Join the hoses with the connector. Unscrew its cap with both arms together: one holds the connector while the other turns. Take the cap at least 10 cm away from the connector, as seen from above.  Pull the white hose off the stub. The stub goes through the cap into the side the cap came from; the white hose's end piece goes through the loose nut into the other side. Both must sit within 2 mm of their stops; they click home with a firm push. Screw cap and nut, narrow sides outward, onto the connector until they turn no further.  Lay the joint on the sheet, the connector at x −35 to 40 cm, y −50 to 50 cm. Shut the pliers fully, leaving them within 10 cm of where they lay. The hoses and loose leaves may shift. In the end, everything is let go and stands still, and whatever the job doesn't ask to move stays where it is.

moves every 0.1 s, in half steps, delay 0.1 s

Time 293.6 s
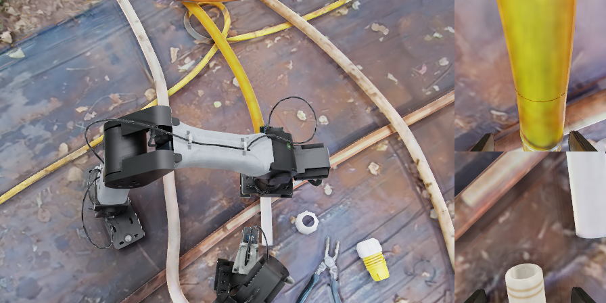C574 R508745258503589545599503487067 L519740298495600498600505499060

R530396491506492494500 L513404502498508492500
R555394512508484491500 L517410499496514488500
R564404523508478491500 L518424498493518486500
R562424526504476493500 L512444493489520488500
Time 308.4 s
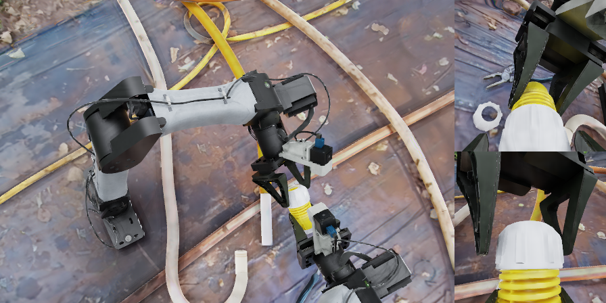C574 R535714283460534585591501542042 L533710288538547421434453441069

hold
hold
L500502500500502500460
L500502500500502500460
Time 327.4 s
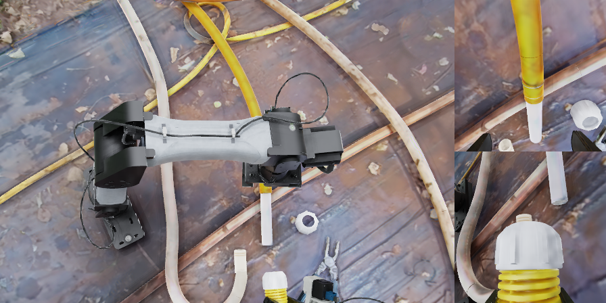C574 R523729241451556566579560508042 L521721300497600499600503498064

hold
L500516500498498499488
L503532499498496499488
L504550501499494502494
L503558502499492502500
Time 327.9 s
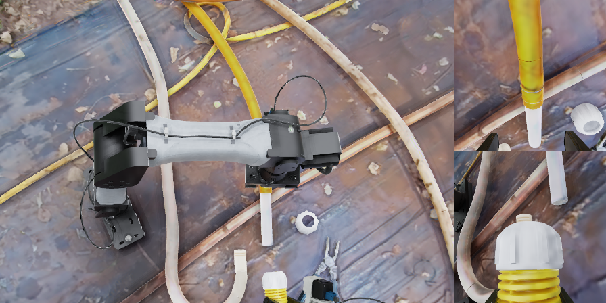C574 R523729241451556566579560508042 L521724300499600499600501499053

L500546500498494503500
L497548501498496506500
L500550500498496506500
L499554502498496506500
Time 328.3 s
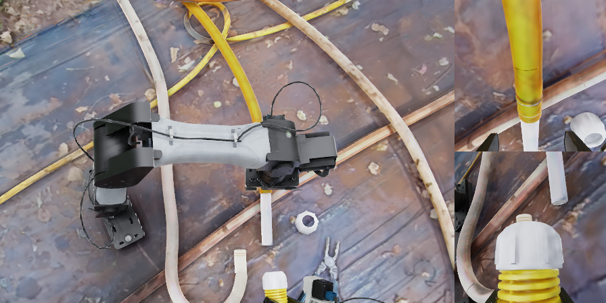C574 R523729241451556566579560508042 L522729300501600499600499501053

L494548501497498508500
L494544501499498509500
L497540501497498508500
L499542502497498508500
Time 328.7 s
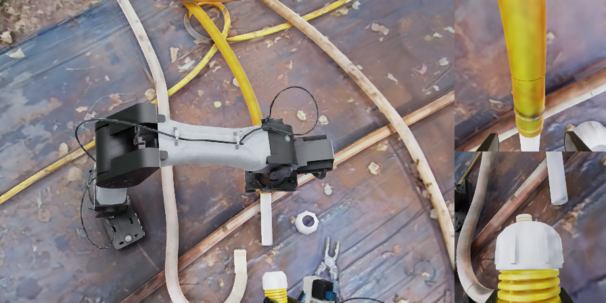C574 R523729241451556566579560508042 L521733300501600500600499502053

L497542501497500508500
L496542502497500508500
L494540501497500508500
L494536501497498508500
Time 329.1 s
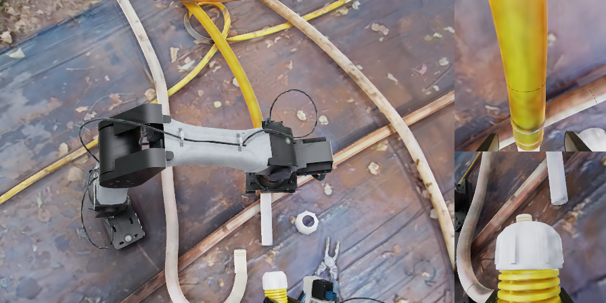C574 R523729241451556566579560508042 L522737300501600499600499502053

L494530501497498508500
L497526501497498508500
L497524501498500506500
L497524501498500506500
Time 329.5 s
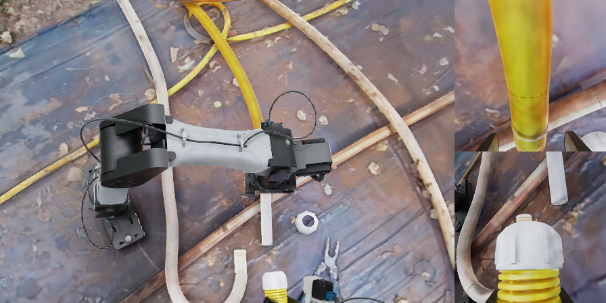C574 R523729241451556566579560508042 L521738300500600499600500502053

L497516501
L497510501
L500504500
hold
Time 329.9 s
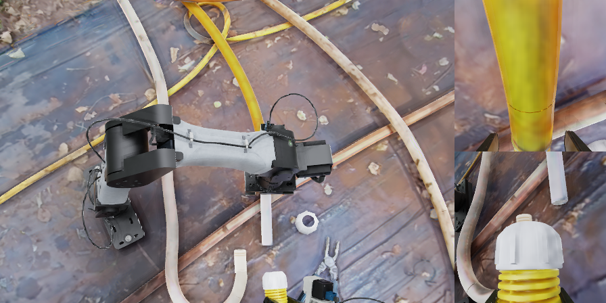C574 R523729241451556566579560508042 L521740300498600499600502502053

hold
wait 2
L501500498500500500460
L501500498500500500460
L500500500500500500469
